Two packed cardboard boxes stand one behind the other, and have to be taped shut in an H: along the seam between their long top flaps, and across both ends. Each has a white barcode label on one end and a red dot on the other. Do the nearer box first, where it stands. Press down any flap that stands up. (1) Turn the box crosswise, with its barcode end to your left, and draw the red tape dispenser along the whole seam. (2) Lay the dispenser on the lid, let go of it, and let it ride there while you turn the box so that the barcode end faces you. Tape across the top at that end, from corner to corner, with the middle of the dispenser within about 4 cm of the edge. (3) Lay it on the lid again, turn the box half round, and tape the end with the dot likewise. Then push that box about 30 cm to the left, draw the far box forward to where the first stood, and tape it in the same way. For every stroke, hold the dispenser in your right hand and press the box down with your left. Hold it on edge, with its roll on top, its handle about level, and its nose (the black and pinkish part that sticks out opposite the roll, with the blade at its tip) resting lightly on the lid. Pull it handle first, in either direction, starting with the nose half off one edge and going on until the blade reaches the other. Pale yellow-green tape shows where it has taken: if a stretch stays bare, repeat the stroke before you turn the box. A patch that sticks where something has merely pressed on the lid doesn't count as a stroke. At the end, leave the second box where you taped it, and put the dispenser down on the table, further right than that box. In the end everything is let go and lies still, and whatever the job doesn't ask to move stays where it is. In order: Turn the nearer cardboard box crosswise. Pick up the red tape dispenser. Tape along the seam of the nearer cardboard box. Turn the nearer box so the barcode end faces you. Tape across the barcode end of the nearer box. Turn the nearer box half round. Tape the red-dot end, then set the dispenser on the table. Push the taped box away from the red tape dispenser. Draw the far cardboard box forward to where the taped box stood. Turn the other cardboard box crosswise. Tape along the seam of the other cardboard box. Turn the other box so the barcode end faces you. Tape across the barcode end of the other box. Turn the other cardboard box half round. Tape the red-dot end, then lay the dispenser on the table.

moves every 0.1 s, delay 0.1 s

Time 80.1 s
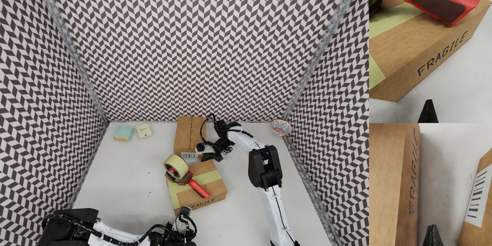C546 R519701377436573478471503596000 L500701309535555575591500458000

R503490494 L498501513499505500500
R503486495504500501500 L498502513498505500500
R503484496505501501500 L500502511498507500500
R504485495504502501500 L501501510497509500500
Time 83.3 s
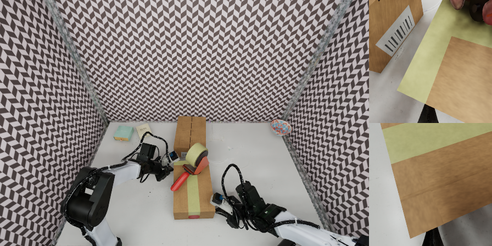C546 R530702317431569522534505594000 L483704365563571532540505409000

R535492503486526491500 L488481493494503492500
R541483509481540487500 L476470497493496493500
R530461522483551488514 L466451504496490494500
R519443535487558489507 L464436508499486493500
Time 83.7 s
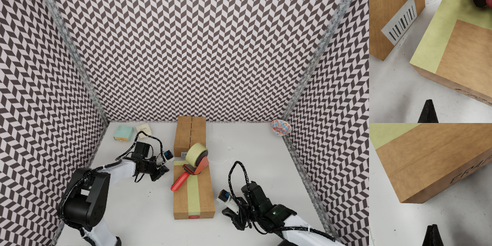C546 R538699316441576526554513583001 L475702364562572530543500410000

R502440540493559492518 L469437510501488493500
R491443542497559494511 L476446508501490493500
R481456540501558494527 L489467504499495494500
R474461540506558494519 L499480501499499494500
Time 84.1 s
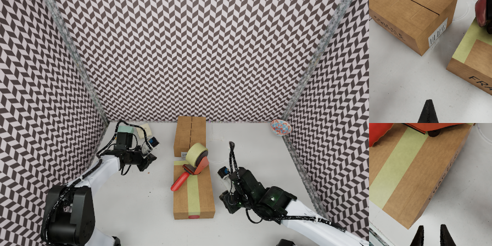C546 R534680326463583541586514549023 L462684369558569544556505418000

R466466539513556494529 L505487499499501494500
R462467539519555494519 L507488500500502494500
R460475537525552494528 L507487501500502494500
R462480534529550492519 L508487501500502494500
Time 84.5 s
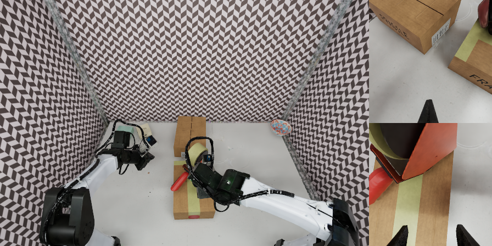C546 R517673335493584554600504507060 L461683369557569544558504419000

R465487532534544492521 L508487501500502494500
R468490530537538492511 L508486502501502494500
R478495524532527493507 L508488501501502495500
R483497519525517495500 L507492500500502496500
